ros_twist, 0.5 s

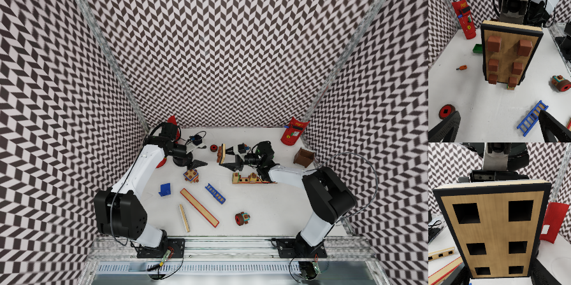R 331 30 216, 3 100 0, 99 -3 13, 63. L 330 117 244, 10 -88 -47, -100 -8 -5, 88. Camera -44 66 797, 63 1 -78, 0 -100 -1

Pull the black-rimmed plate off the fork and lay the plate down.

right_twist: {linear: {x: 0.000, y: 0.000, z: -0.002}, angular: {x: 0.00, y: 0.01, z: 0.00}}
right_gripper: {position: 0.022}
left_twist: {linear: {x: -0.001, y: -0.023, z: 0.012}, angular: {x: -0.07, y: -0.08, z: -0.08}}
left_gripper: {position: 0.089}
